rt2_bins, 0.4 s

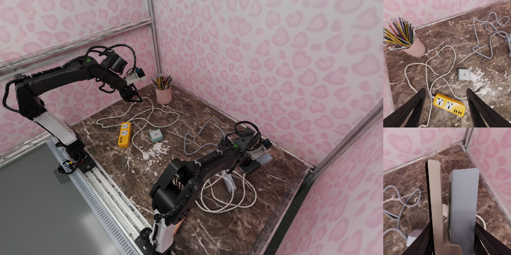R 478 -362 127, 57 -23 -79, -39 -92 -1, 55. L 352 226 238, 54 -20 -81, -35 -94 0, 75. Camera 1 -466 826, 48 46 -75, 69 -73 0

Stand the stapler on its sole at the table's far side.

0 121 161 134 98 99 171 214 130 112 131 127 128 119 54
